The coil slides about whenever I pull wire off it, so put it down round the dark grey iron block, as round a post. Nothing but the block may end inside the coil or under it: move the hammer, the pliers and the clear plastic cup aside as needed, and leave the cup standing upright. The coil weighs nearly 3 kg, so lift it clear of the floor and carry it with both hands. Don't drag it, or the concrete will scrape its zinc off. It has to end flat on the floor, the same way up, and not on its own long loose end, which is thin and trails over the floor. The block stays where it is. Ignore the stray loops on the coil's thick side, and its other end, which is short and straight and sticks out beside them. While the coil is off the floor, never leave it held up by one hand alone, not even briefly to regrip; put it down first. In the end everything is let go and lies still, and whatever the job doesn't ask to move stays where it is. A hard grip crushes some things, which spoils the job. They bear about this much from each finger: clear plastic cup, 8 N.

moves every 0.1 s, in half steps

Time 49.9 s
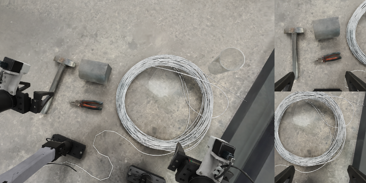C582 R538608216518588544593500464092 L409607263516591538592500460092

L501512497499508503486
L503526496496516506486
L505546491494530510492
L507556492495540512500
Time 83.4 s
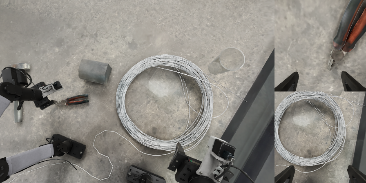C582 R538608216518588544593500464092 L378667263499600501545501411077

L556490482496536502500
L556490482496534500500
L546490484496530500500
L546490484496530500500
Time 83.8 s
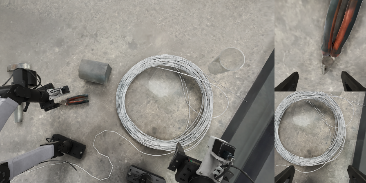C582 R538608216518588544593500464092 L386667260497600499532500405077

L542490486496528500500
L534490488497522499500
L528490489497520499500
L524490490497518499500
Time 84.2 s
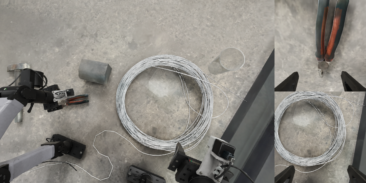C582 R538608216518588544593500464092 L390667259495600497524499403077

L524488490497518499500
L526490489497518499500
L526490489497518499500
L522490489498516496500
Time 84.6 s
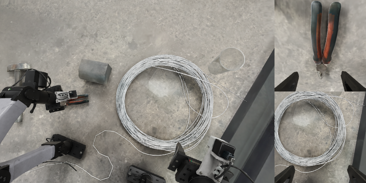C582 R538608216518588544593500464092 L393667258494600497519498402077

L516490492498512496500
L511488495498510496500
L512488497498510496500
L510488497498510496500
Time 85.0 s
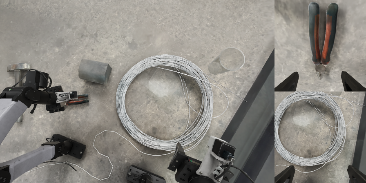C582 R538608216518588544593500464092 L393667258494600496517497402077

L510488497500510496500
L509490500501508497500
L508490503503506496500
L507492505
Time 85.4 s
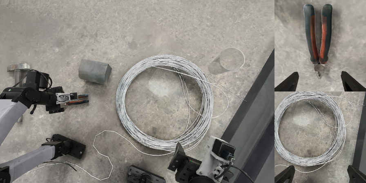C582 R538608216518588544593500464092 L394667257494600496514497401077

L505494506
L505494506
L506494508
L504496507
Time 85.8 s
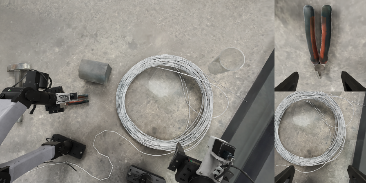C582 R538608216518588544593500464092 L394666257494600496513497401077

L503496505
hold
hold
hold
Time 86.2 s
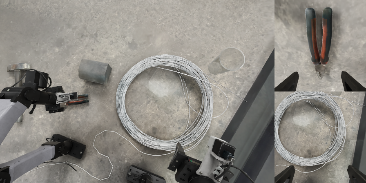C582 R538608216518588544593500464092 L395666257495600497513497401077

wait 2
L500520500
L500540500
L498562501
L499584498
L499584498
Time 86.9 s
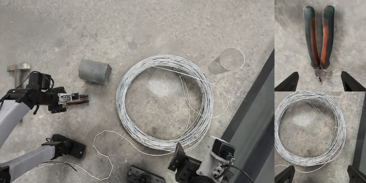C582 R538608216518588544593500464092 L395671257496600498513498401077

L500578500
L499566503
L501562502
L501550497
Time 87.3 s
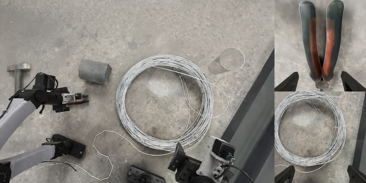C582 R538608216518588544593500464092 L395677258496600499513499401077

L501542493
L500532491496498500460
L501532488494498501460
L500532487492498502460
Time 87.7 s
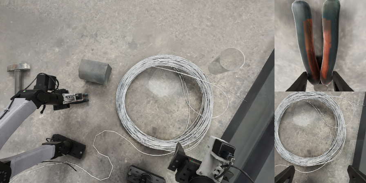C582 R538608216518588544593500464092 L395679258496600498513499401046

L500530491494498501460
L498530492496498500460
L499530494496498502460
L496516493
L494500492
L492486493
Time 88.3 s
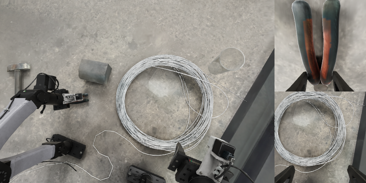C582 R538608216518588544593500464092 L395679258496600498513499401046

L489472492
L492472493
L493478499
L493486499
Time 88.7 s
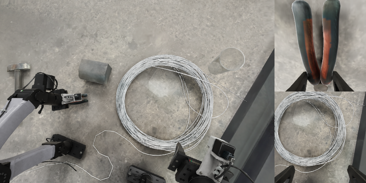C582 R538608216518588544593500464092 L395676257496600497513497401046

L493492499
L494492501
L492492502
L495492503
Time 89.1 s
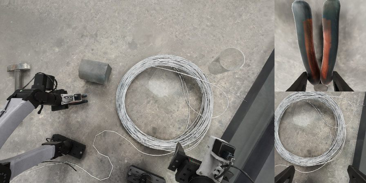C582 R538608216518588544593500464092 L394676256496600496513496401046

L495494504
L497496504
hold
hold
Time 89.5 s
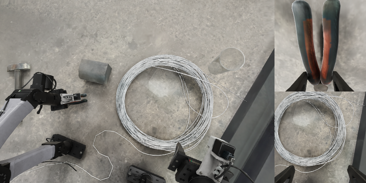C582 R538608216518588544593500464092 L394675257496600497513497401046

hold
L485502496498492501490
L473502495498484501490
L460500491498476501490
L454500489500470500490
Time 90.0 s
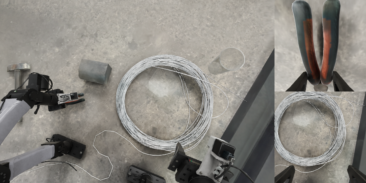C582 R538608216518588544593500464092 L389675256496600496521497402046

L454500487500466500490
L453502485500464500490
L455504484498462501490
L455506482498462501490
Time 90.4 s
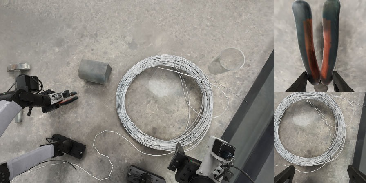C582 R538608216518588544593500464092 L381674255497600497537498407046

L455506482497462499490
L454506483497462499490
L454506483497460499490
L455504486497460499490
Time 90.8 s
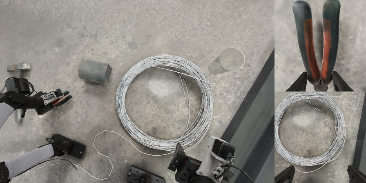C582 R538608216518588544593500464092 L373674253497600496554498416046

L456504488497462499490
L455504491497462499490
L453508490497462499490
L454512489495460498490
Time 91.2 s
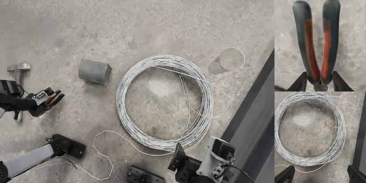C582 R538608216518588544593500464092 L364672251497600497568500427046

L454516487495460498490
L454518489494460496490
L454516489494460496490
L453516490495460498490
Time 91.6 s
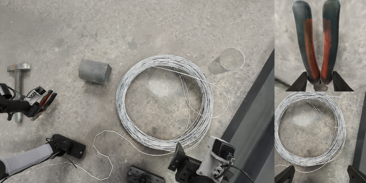C582 R538608216518588544593500464092 L357672249498600496579499439046

L453516490495460498490
L454516487494460496490
L453518490494460496490
L457518490496462495490
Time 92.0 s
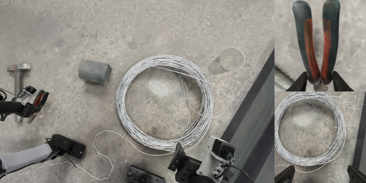C582 R538608216518588544593500464092 L348672247499600496590500456046

L470518493496470495490
L480526492496476495490
L487532495496482495490
L489538496496484495490
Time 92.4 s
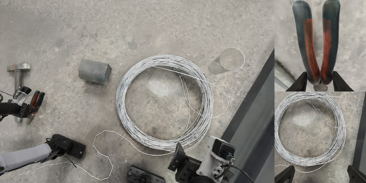C582 R538608216518588544593500464092 L344673246500600495594499465046

L488538499496484497490
L490538503497488499490
L492540506498490501490
L494544505497492499490
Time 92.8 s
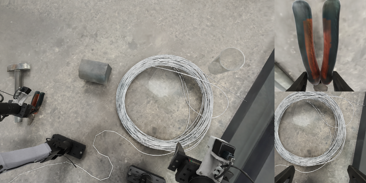C582 R538608216518588544593500464092 L343675246500600495595498468046

L496542502497492499490
L500538500497494499490
L501534497497494499490
L503534496496494497525
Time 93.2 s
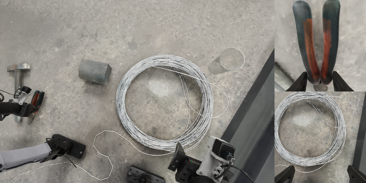C582 R538608216518588544593500464092 L343676247500600496595499469047

L504534494496494497525
L505534493496494497522
L507532492496494495500
L508528489493496495500
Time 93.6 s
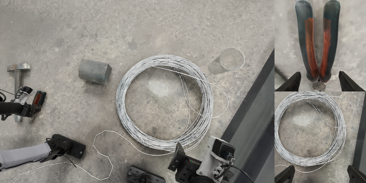C582 R538608216518588544593500464092 L343678247500600496595499470069

L505516496
L501506497
hold
hold
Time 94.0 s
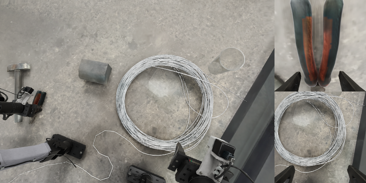C582 R538608216518588544593500464092 L343680246501600494596497471069

hold
R505506502 L501476497
R510510502 L501452497
R514518506 L508422498
R518524509 L511396504503502501500
R517522512502496499500 L512390505506502504500
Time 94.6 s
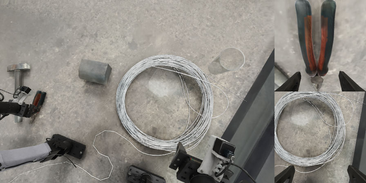C582 R539610215518589543593500462092 L343675246503600493596495472069

R520522514504494498500 L537398502505504502522
R521522516504492498500 L563412500504504498523
R522524518504492500500 L577422502505506496512
R523526520504492500500 L587432504506506495500
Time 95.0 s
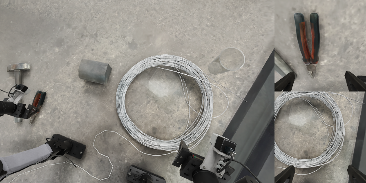C582 R543613216518588543593499463092 L350663247501600495595498469091

R526530521504492500500 L591442504508504494500
R528534522503492501500 L603450505510504493500
R521526521503494501500 L581466498506502490500
R521524521503492501500 L582470495505502488500
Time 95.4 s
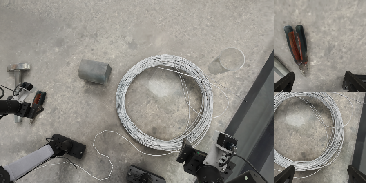C582 R546617217517588543593499464092 L362657249500600498594499465091

R521526521504492500500 L586470498506500490500
R525534519503492501500 L602466499508502489500
R520528517503494501500 L584468499508502489500
R520528519503494501500 L581468496508500489500
